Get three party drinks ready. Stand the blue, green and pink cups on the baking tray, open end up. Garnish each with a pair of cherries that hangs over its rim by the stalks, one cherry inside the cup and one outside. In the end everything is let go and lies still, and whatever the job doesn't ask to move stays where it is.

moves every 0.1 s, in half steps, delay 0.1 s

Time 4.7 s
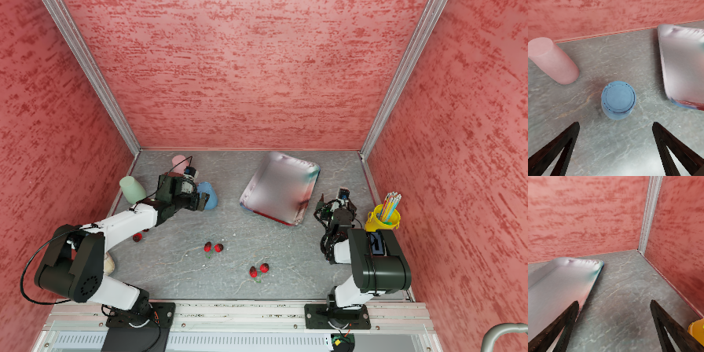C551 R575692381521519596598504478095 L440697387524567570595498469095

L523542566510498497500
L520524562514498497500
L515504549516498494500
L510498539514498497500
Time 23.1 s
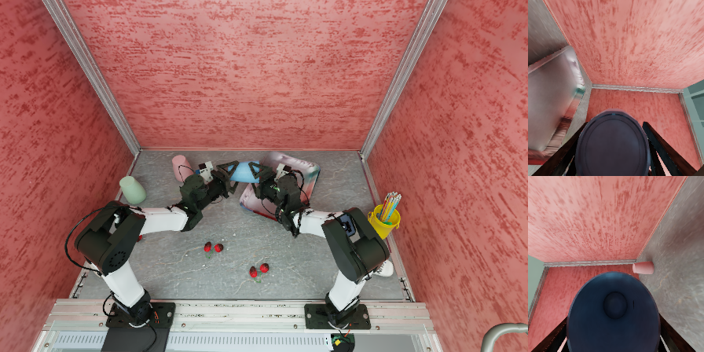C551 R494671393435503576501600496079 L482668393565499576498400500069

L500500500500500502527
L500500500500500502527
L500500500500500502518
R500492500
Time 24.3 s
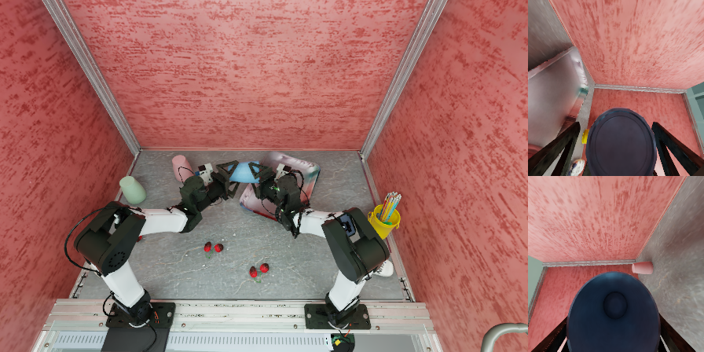C551 R494671393435504576502600496079 L481671391565502576500400502094

R574510515504496481490 L396474428505496508500
R587520529506492463490 L372478447504494520500
R583534544508486443490 L355504480498492544500
R569542551509482429490 L353540501488492563500
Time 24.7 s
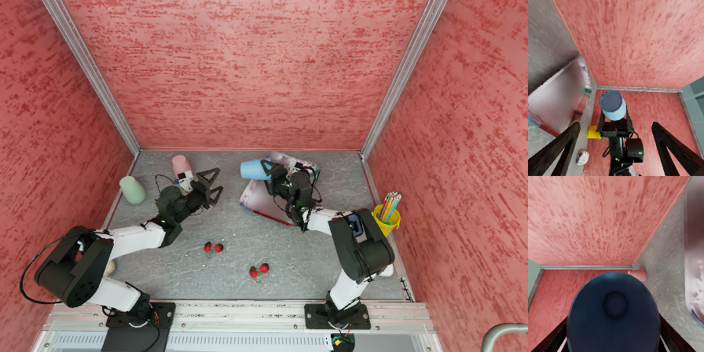C551 R507672399438508578511599498079 L464666381561502579505400499094

R560550552508478423490 L356568510480494576500
R558572553504476417490 L359576512474496581500
R562598552496478416490 L358566508476498581500
R567604552493480414490 L356560506478498581500
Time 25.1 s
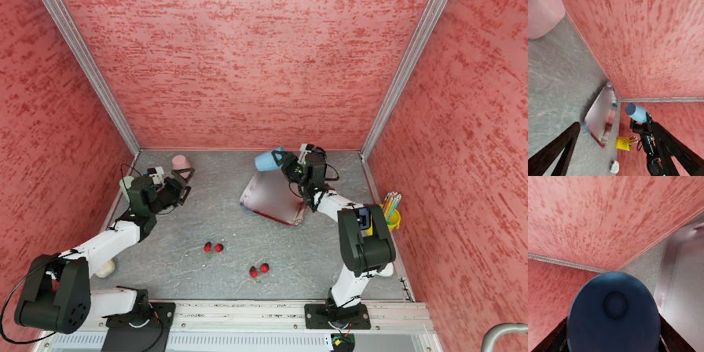C551 R520671411441521578544589510079 L438672385547527584538408508094

R569598549496480416490 L356556502478498583500
R571592549498480416490 L354556507478498583500
R575588549498482416490 L346560509478496583500
R579588550498484416490 L338560512478492583500
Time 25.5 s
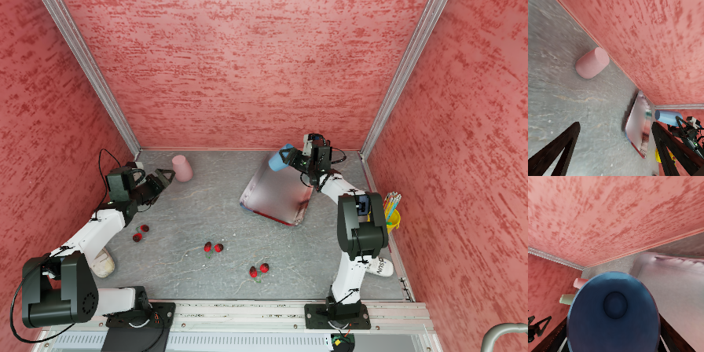C551 R532678423448540576575565516079 L414678388528549582569430518094

R581590550498486416490 L334552513480490584500
R583592548498486416490 L333542519482490584500
R572596535496488422490 L341532520484490580500
R561596524497488426490 L347526519486490576500
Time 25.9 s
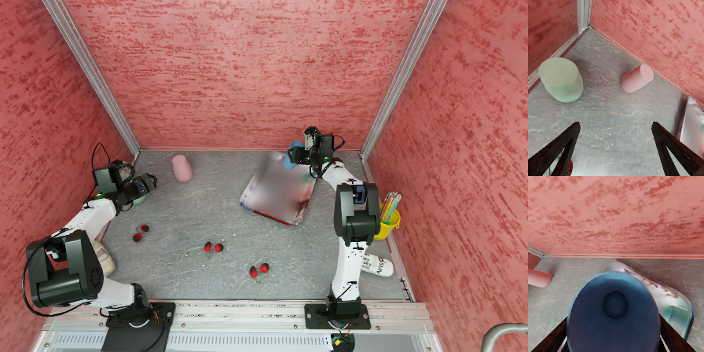C551 R543685435464554576593529524079 L390688390501564577589464528094

R541586508494492442490 L379512516492492561500
R526572499494494456490 L407500517497494549500
R516550494493496475490 L440484518503496532500
R509534493494498484490 L460478518506498520500
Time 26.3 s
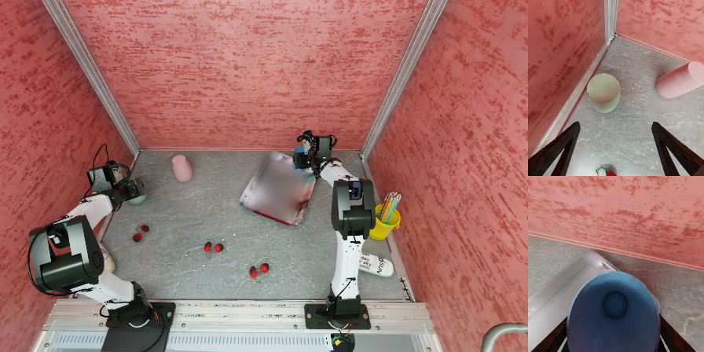C551 R549693438477561576596502527079 L375693391482568571594492532094

R503532492493498493490 L471478515507496511500
R501532490492498497490 L477480514507496507500
R499530490492498499490 L479482512507496505500
R499530490492498501490 L481484512506496503500
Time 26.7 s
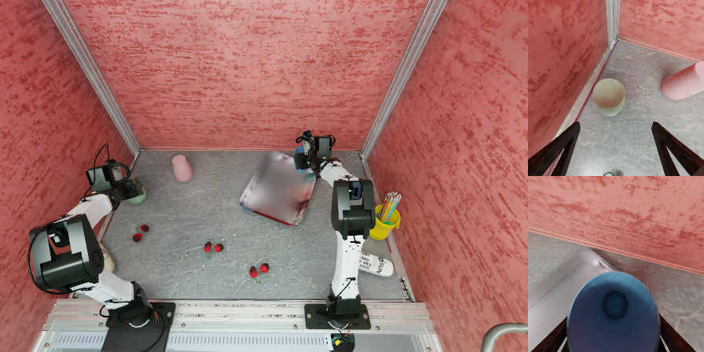C551 R550693438479561576596498528079 L373693391479566572595497531094

R499530490492498501490 L483486510506496503500
R499528490492500501490 L489492507
R499524490492500501490 L496498502
R499516492
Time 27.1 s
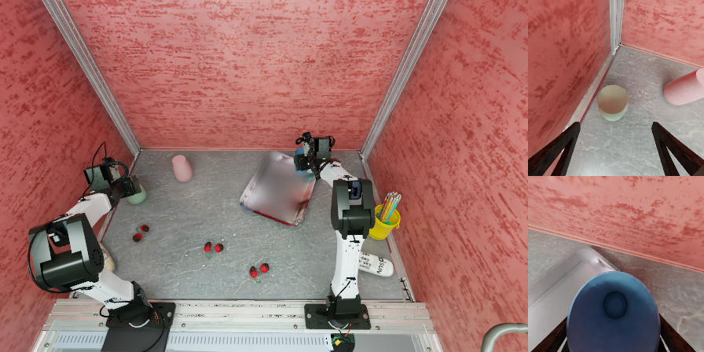C551 R550696438480563575596498528079 L371691393477564573595498532094

R500508496
R500504496
hold
hold
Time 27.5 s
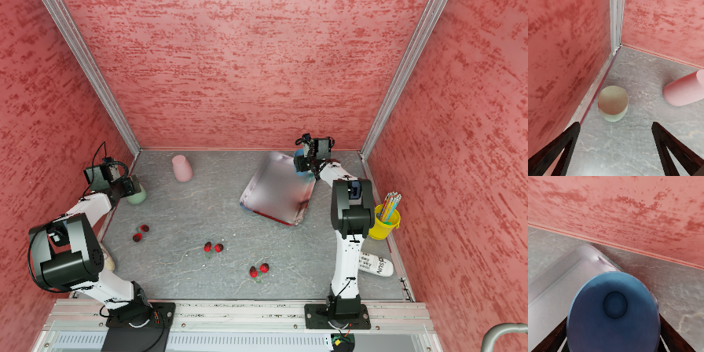C551 R550697437480564574596498528079 L371691393476564573595498533094

hold
hold
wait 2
R500512500 L493520515
R500526500 L485538530
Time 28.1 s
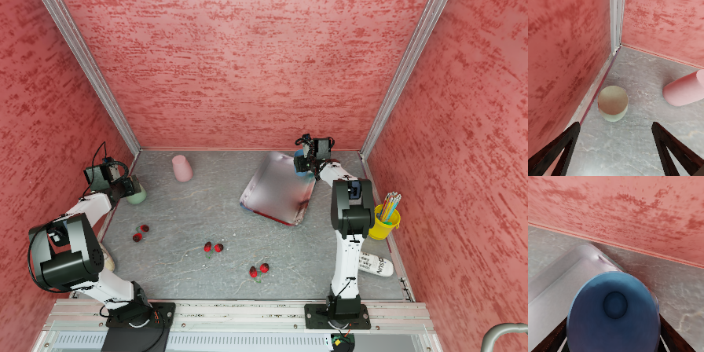C551 R550697437480564574596498528079 L370691393476564573595498533094

R498534502 L479560546
R499534506 L476568557
R499520508506500501490 L478552557
R499504510508500501490 L479536554508500501500
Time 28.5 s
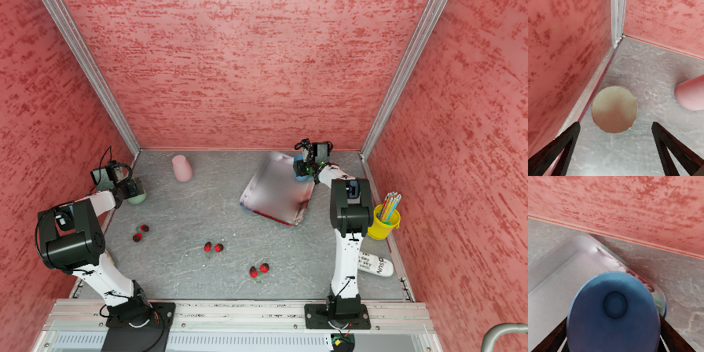C551 R550704436480566572596499528079 L368703399477567571594498533094

R499502508506500501490 L484514542508500503500
R499502506 L489502533508500503500
R499502506 L494496519506502501500
R499502506 L497496512
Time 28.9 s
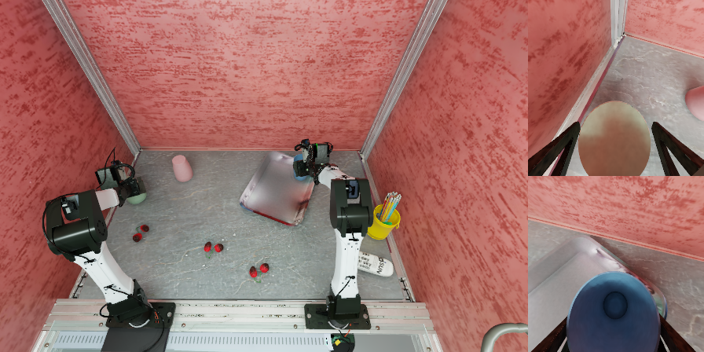C551 R550704436480565573596499528079 L366707404476565572594498533094

R501502506 L499498506
R500502504 L498500504
R500502504 L500502504
L500502504
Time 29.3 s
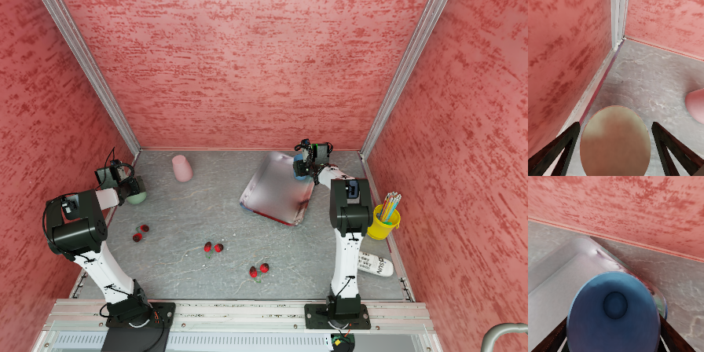C551 R550704436479564574596499528079 L365707405476564573594498533094

hold
hold
hold
hold
